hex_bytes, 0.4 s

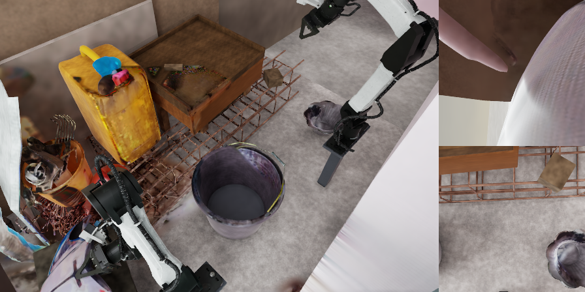R 316 556 961, -33 89 32, 69 0 72, 94. L -378 863 236, -81 16 -57, 5 98 21, 21. Camera 1188, 0 78 62, 100 0 0

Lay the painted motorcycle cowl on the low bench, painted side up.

8008008008008008000007DB8947D67F880281AFFF
